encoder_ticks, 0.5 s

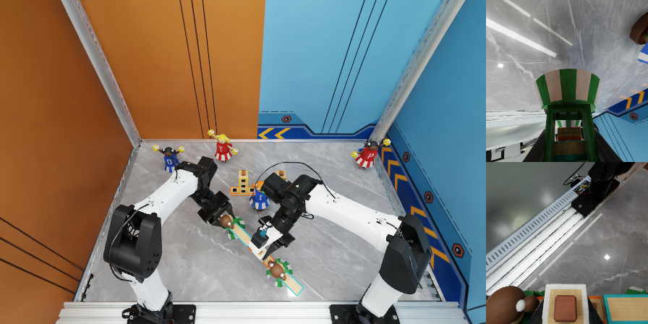R joints 46 98 84 -71 -45 -87, 138 10 173, -48 51 -71, 72 69 2, 31. L joints -19 99 77 -68 35 -58, 259 112 123, -20 -53 -82, 66 -70 29, 40. Camera -122 63 883, 64 0 -77, 0 -100 0
2572,3168,2999,1237,1541,1059,31,1827,3178,2921,1270,2445,1390,40

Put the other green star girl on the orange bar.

2571,3167,2997,1226,1542,1060,0,1796,3159,2894,1300,2452,1342,0
